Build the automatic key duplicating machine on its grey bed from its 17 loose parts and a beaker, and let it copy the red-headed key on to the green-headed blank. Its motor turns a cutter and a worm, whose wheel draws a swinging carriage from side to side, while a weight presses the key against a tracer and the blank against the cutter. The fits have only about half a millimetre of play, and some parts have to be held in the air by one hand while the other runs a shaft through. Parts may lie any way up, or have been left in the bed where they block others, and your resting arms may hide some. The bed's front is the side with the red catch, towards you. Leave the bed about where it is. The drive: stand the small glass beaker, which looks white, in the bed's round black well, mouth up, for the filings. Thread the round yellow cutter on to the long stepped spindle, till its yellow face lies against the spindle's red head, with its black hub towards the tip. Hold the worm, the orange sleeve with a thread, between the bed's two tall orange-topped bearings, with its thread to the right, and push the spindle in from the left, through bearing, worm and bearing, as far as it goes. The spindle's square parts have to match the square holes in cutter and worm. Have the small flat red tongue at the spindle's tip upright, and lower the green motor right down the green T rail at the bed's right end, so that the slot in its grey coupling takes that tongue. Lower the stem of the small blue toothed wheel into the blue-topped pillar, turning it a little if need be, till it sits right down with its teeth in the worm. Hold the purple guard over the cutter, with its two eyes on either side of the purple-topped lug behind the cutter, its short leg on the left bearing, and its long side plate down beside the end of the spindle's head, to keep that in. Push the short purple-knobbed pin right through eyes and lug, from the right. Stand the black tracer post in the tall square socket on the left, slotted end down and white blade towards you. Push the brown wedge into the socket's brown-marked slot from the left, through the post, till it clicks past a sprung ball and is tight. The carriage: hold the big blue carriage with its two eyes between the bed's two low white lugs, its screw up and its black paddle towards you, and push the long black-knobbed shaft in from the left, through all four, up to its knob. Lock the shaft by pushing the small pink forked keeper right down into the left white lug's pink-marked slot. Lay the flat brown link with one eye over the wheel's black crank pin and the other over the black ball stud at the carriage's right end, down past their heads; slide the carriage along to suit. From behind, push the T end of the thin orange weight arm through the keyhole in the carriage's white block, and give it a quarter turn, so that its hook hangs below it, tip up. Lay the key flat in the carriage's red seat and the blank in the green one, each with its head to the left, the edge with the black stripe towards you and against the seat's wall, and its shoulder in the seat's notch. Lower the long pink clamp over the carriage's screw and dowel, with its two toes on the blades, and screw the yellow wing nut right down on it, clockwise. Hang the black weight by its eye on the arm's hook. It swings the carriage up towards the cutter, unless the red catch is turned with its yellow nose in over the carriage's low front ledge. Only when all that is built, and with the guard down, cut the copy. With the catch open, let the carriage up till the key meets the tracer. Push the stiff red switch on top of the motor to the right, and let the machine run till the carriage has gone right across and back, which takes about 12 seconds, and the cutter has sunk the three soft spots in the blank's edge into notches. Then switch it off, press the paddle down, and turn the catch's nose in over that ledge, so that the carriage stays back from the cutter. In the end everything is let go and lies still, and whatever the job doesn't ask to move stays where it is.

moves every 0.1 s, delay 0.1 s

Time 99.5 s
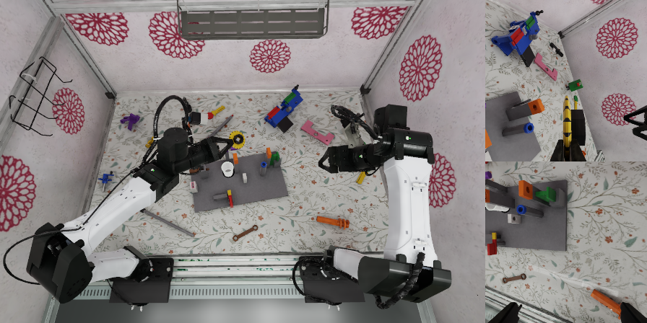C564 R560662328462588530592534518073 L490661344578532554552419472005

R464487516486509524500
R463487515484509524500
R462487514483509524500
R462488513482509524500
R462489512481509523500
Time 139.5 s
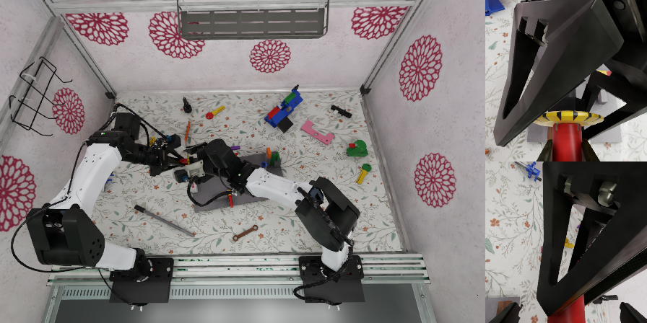C564 R451681339416539537493424565072 L451680335573567512520496402021

R502506500496502499500 L492507506505500508490
R502506500496502499500 L492507506505500508490
R510503496496502498500 L492507506505500508490
R519499491496501498500 L492507505504500508490
R530495485496501497500 L492506504503500507490
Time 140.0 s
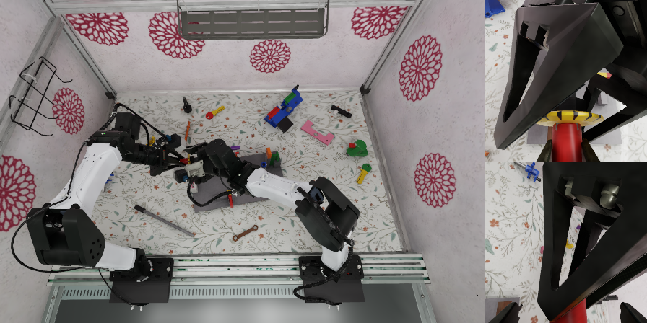C564 R451683339416540536493425566073 L451680336573567513520497402021

R538483481497500498500 L494505503502500506490
R544479484497501496500 L494502505502499504490
R546481490497503494500 L496500504
R548485495497505492500 L498499502
R536493496497503493500 L500498501
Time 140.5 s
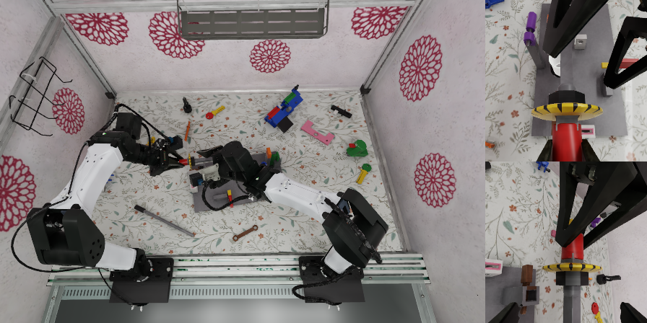C564 R465678334419545538492428569073 L450682336569571514519500402021

R537500500496505491492 L500497501
R540505504495507490492 L501497501
R548507508495509488495 L501497501
R539503506497507491500
R540503504497508490493
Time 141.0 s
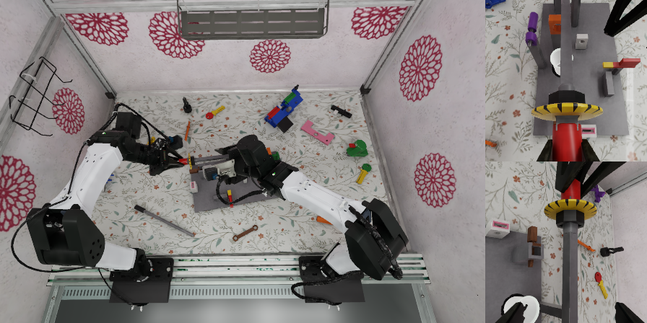C564 R479678337427554542492432573065 L450682337568571514519501402021

R543507503496508489493
R551509504495510487500
R541507503496508489500
R541508499495508489493
R543510497494508488493
